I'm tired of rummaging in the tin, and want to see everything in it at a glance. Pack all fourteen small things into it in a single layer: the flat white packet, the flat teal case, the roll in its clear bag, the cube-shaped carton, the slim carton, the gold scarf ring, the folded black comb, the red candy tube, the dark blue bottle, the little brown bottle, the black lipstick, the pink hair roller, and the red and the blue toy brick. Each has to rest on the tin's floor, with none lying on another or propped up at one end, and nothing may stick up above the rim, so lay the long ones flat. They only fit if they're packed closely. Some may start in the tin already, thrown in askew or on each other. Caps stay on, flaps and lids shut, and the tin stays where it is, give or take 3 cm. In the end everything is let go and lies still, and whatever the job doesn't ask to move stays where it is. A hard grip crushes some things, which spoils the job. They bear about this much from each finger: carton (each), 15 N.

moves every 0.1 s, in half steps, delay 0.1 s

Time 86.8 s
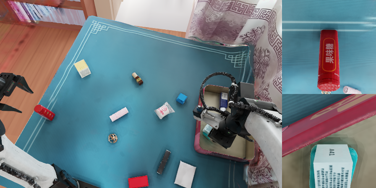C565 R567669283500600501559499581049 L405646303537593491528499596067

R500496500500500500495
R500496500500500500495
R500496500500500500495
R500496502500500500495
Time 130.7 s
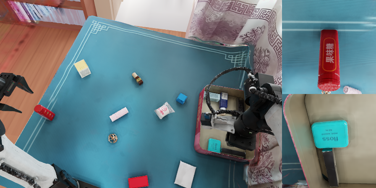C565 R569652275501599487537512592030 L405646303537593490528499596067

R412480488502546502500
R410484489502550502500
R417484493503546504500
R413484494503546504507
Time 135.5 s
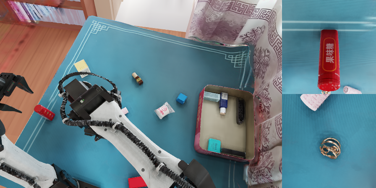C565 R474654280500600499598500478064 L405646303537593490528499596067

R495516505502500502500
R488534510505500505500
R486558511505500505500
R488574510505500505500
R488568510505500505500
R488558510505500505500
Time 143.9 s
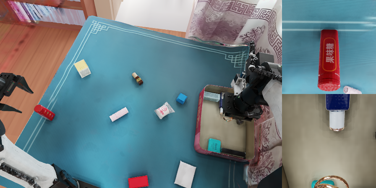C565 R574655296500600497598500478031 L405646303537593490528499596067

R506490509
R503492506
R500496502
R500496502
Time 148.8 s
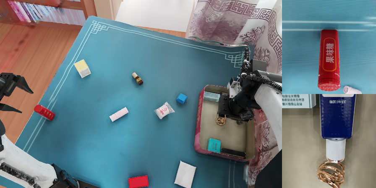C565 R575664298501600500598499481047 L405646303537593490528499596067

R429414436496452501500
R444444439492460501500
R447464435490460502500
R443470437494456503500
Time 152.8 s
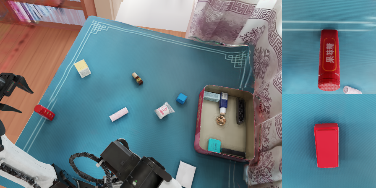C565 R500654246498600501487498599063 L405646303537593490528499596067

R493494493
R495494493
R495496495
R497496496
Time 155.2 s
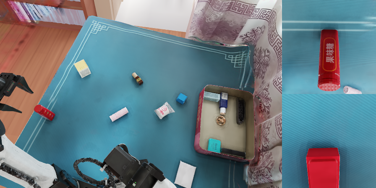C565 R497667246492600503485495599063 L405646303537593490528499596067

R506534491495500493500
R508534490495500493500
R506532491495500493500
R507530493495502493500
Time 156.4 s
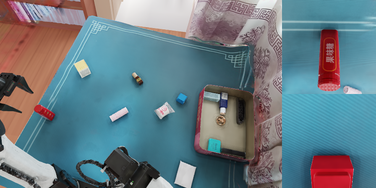C565 R498672244495600500484499599063 L405646303537593490528499596067

hold
hold
hold
hold
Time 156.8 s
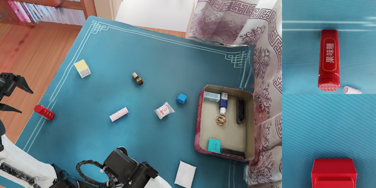C565 R498673244496600500484499599063 L405646303537593490528499596067

hold
R500498502500500500461
R500498502500500500461
R500498502500500500480
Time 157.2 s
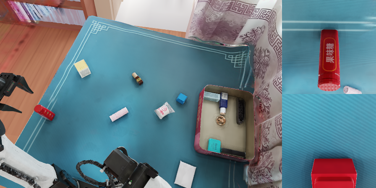C565 R498673244496600500485500599031 L405646303537593490528499596067

R500498502500500500494
R500498502500500500494
R500498502500500500494
R499476504502500502504
R495456507
R502424512
R515400515502502502500
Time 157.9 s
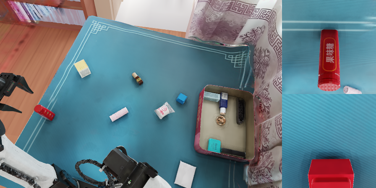C565 R497671245496600500485499599031 L405646303537593490528499596067

R546406520500504500500
R576422524495506495500
R592442523490506490500
R573458510490500490500
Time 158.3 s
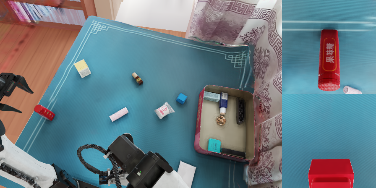C565 R502659251494600502491498600031 L405646303537593490528499596067

R564462516495498495500
R564464528498500500500
R569460544500504502500
R551464535
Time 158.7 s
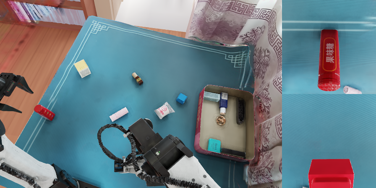C565 R512657256498600499496501600031 L405646303537593490528499596067

R549468531503498504500
R555474532500498502500
R567474542500502500500
R553476533
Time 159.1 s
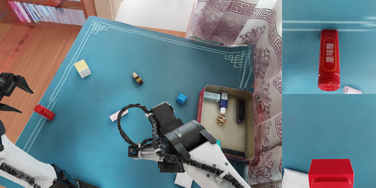C565 R521654264497600501501499600031 L405646303537593490528499596067

R550484529496498501500
R557490530494498499500
R569488540494502499500
R552488529
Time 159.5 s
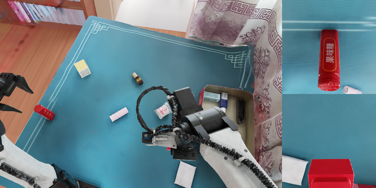C565 R530652272496600503506498600031 L405646303537593490528499596067

R550488525494498501500
R552488527494500501500
R564488539492502501500
R552490527494502501500
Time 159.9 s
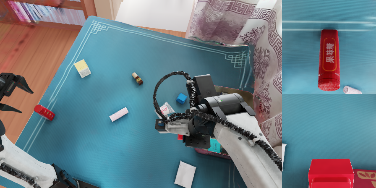C565 R539651280497600503510497599031 L405646303537593490528499596067

R547490524494500501500
R550492525492500501500
R560490539494504501500
R552494527494504501500
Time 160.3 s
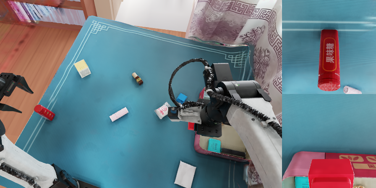C565 R548650288497600503515497599031 L405646303537593490528499596067

R544496518494502503500
R537498513493500503500
R536498520494500503500
R534500516494500503500
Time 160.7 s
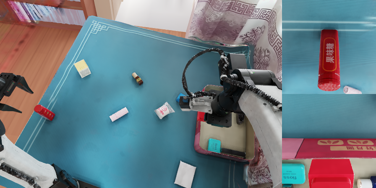C565 R556650295497600504519496598031 L405646303537593490528499596067

R526500509494500503500
R514498499493498503500
R511500496493498503500
R511504494493498503500
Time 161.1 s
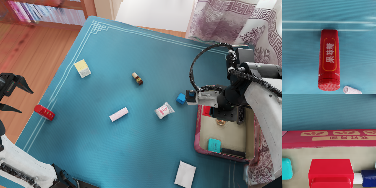C565 R561651298498600505521496598031 L405646303537593490528499596067

R513506495493498503500
R514508497494500503500
R512506500494500503500
R512506500
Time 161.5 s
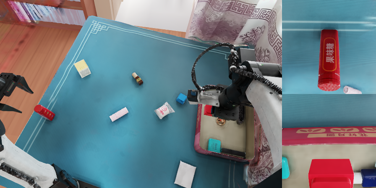C565 R562653299498600503522497598031 L405646303537593490528499596067

R508502500
R506500497
R503496495
R503496495
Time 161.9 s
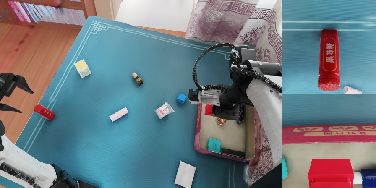C565 R563653300498600503522498597031 L405646303537593490528499596067

R503496495
R503496495
R501498494
R499500492
R496502491
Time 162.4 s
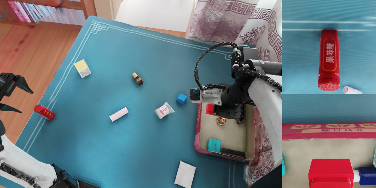C565 R564653300497600503521497598031 L405646303537593490528499596067

R497500494
hold
hold
hold
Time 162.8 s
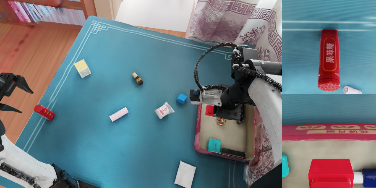C565 R564653299496600502521499598031 L405646303537593490528499596067

hold
R501518508504500499500
R503534514506500499500
R501552514506500499500
R496568513
R493570505502500500500
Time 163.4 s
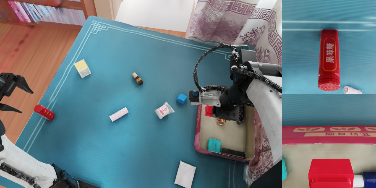C565 R564656299496600501521499598031 L405646303537593490528499596067

R489562504502500500500
R489544506
R492528510
R494518511506500499500
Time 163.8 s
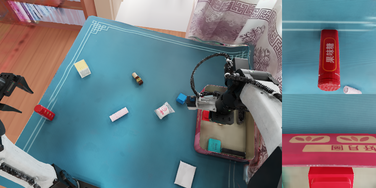C565 R563664298496600499521502598031 L405646303537593490528499596067

R494514509
R493514505
R493514505
R493512503
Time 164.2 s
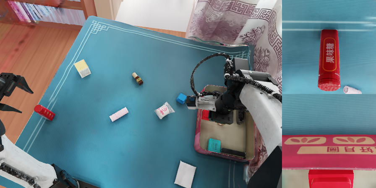C565 R563664299496600500521500598031 L405646303537593490528499596067

R493516507
R498520511504502499500
R500518508
R501520504
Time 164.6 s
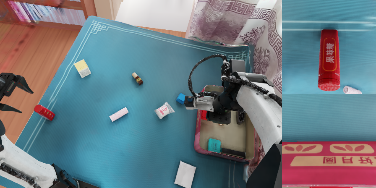C565 R563667300496600502520499598031 L405646303537593490528499596067

R500518502
R500518502
R500520498
R500518498
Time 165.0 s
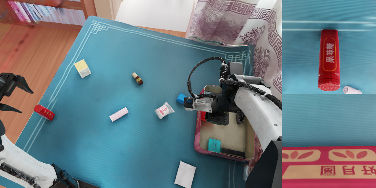C565 R563670300496600502521498598031 L405646303537593490528499596067

R501518494498500500500
R499512496
R500508498
R500504498
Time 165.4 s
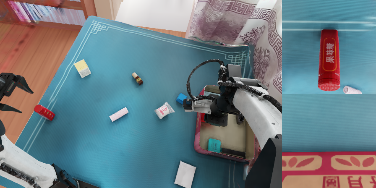C565 R563672300496600502521499598031 L405646303537593490528499596067

hold
hold
R499502496
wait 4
R500500500498500500514
R500500500498500500508
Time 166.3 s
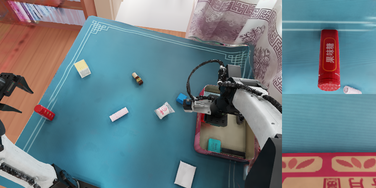C565 R563672299496600502521499598033 L405646303537593490528499596067

hold
hold
R500494500
R500494500
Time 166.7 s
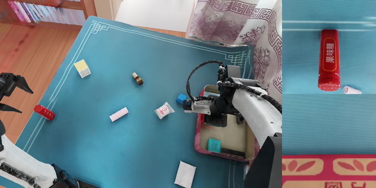C565 R563673299496600501521500598039 L405646303537593490528499596067

R500494500
R500476502502500500500
R501456504
R500428500
R501406494500500500500
R497380493500498500500
R493354493504496499500
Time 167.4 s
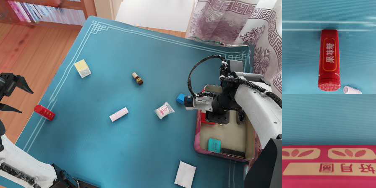C565 R563667300496600500521501598039 L405646303537593490528499596067

R468370492504482497506
R444400482499466496506
R425440478497456494510
R424464484497450494507
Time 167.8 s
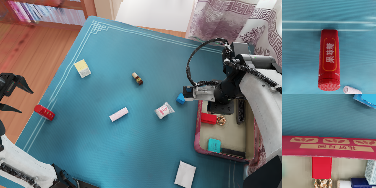C565 R554651303496600502509499600048 L405646303537593490528499596067

R432474495501450494509
R438476506503452493506
R438486508502450491509
R438498508500450492507
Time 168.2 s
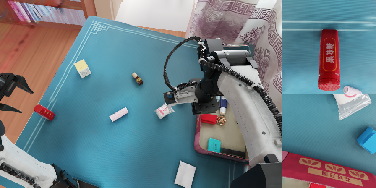C565 R542648303496600502487497599058 L405646303537593490528499596067

R440510507498450490509
R449512508498454490506
R467506506500464490500
R477506506502470489500
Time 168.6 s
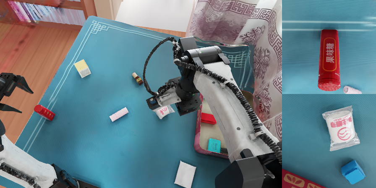C565 R530649305495600501464497593068 L405646303537593490528499596067

R483506507502474489500
R485508509502476491500
R487508509502480491500
R497504507502484491500
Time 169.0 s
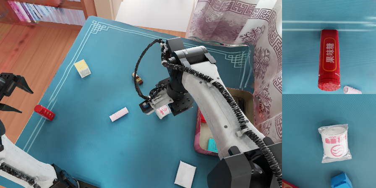C565 R524651305496600501453498588068 L405646303537593490528499596067

R500504510502488491507
R502508510502490491507
R501512508502490491500
R501514504500488492500
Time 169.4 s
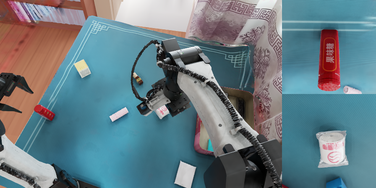C565 R522652305497600500449498586074 L405646303537593490528499596067

R501514506503488493500
R503512507503492493500
R505510507503494493500
R508510509503494493500
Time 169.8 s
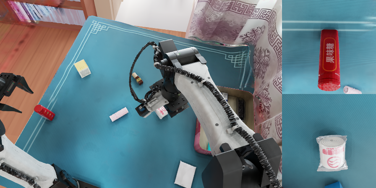C565 R521653305497600500446499584074 L405646303537593490528499596067

R508510509503496493500
R508508509503496493500
R510506508505496493500
R508506509505496495500
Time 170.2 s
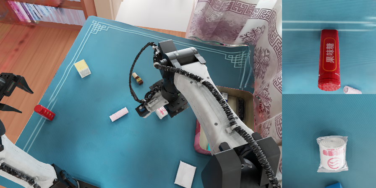C565 R521653305498600499446499584074 L405646303537593490528499596067

R505504507503496495500
R503504504
R502504500
hold
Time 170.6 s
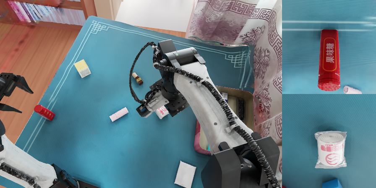C565 R522654306500600501444499583074 L405646303537593490528499596067

hold
hold
R496526509504502501500
R493546518509500502500
R493544518507500503500
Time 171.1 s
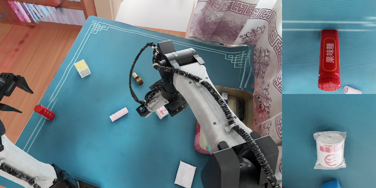C565 R522656306500600501444499583074 L405646303537593490528499596067

R493542518507500503500
R493538516507500503500
R497540507
R497536507
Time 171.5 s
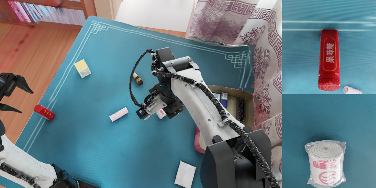C565 R522663307500600503444497583074 L405646303537593490528499596067

R497524507
R497518505
R498516500500500502500
R499516496498500500500
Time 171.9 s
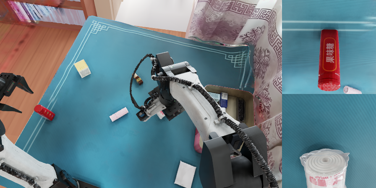C565 R522668308500600503444497583074 L405646303537593490528499596067

R499516496
R501518494496500501500
R500518492
R501512494
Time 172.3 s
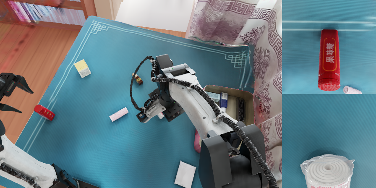C565 R522670307500600502444498583074 L405646303537593490528499596067

R501508496
hold
hold
hold
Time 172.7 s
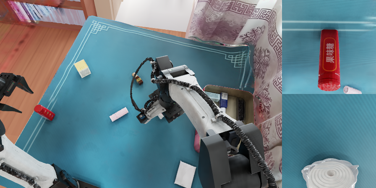C565 R522671307500600502444498583074 L405646303537593490528499596067

hold
R502500498498502500460
R502500498498502500460
R500500498498502500472
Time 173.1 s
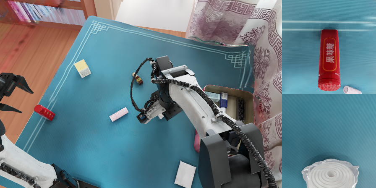C565 R522671307500600502444498583046 L405646303537593490528499596067

R502500498498502500491
R500500500498502500492
R500500498498502500492
R500478498
R500458498
R503426493498502498490
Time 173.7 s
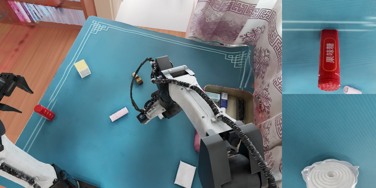C565 R522671306500600502444499583036 L405646303537593490528499596067

R506400491496502499490
R529376490498514498490
R548360493500524500490
R571376489498536498490
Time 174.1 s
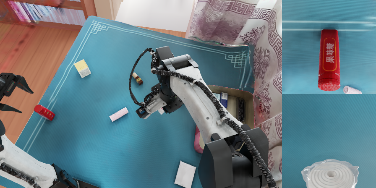C565 R522660308500600501445499583036 L405646303537593490528499596067

R591394485496544499490
R575420478496538499490
R574436482500540500490
R573444490504544501490
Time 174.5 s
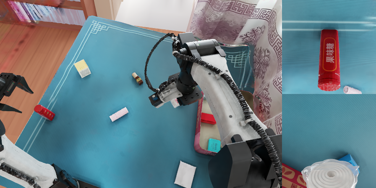C565 R535651309501600498462502592036 L405646303537593490528499596067

R554444496508534500490
R563446500510538500490
R571448501510542500490
R555450500510534500490
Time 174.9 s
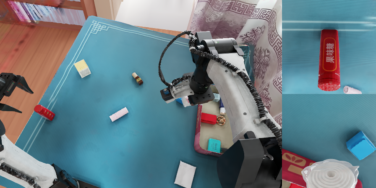C565 R544651309501600497479504598036 L405646303537593490528499596067

R566454504510538500490
R564456504510538500490
R552458504510534500490
R552464506510532500490
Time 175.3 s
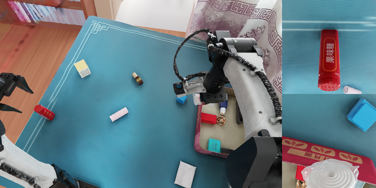C565 R555651310501600497497503600036 L405646303537593490528499596067

R544470506510528500490
R538472509510526500490
R533476512510522498490
R525476512510518498490
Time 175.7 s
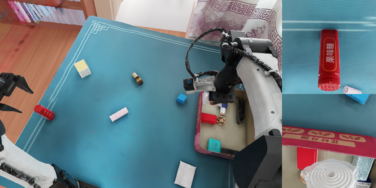C565 R562650310501600497510503599036 L405646303537593490528499596067

R519480513510514498490
R516486511510512498490
R518490511508512499490
R520494510508512499490
